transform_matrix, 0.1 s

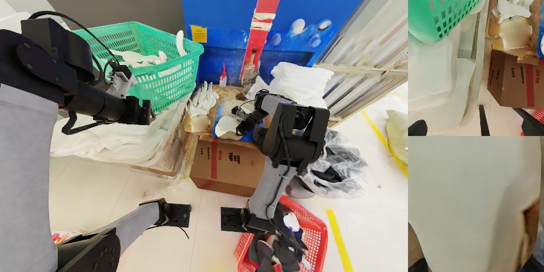R 438 -194 18, 11 25 -96, 79 -61 -7, 91. L 274 218 311, 49 0 -87, 0 -100 0, 92. Camera 47 -17 583, 51 7 -86, 6 -100 -4
right matrix: 0.602 0.790 0.115 0.438 0.752 -0.609 0.253 -0.194 0.270 -0.066 -0.961 0.018; gripper: 0.091
left matrix: 0.874 -0.002 0.486 0.274 0.001 -1.000 -0.005 0.218 0.486 0.005 -0.874 0.311; gripper: 0.092

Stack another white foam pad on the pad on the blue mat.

right matrix: 0.603 0.789 0.116 0.449 0.751 -0.611 0.251 -0.185 0.269 -0.065 -0.961 0.018; gripper: 0.092
left matrix: 0.874 -0.003 0.487 0.274 0.000 -1.000 -0.005 0.218 0.487 0.004 -0.874 0.311
